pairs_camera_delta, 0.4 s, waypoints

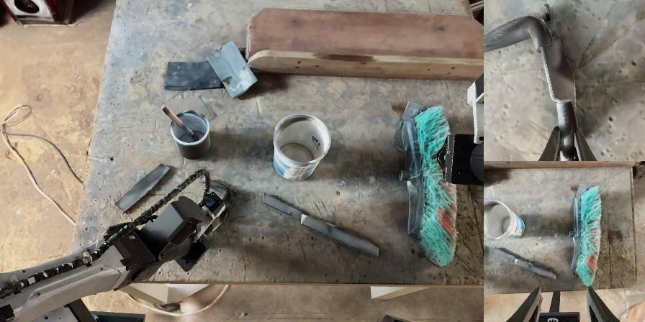R 321 -4 607, 3 -5 100, 100 5 -3, 46. L -88 155 849, 35 4 94, 70 65 -29, 15. Camera 864, 0 -40 -92

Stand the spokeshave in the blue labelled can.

R: position x=+0 y=+0 z=+0 rotation rx=-0.2 ry=+0.1 rz=+0.0 grip=+1 | L: position x=+33 y=-37 z=-85 rotation rx=+6.9 ry=+15.3 rz=-7.5 grip=-15
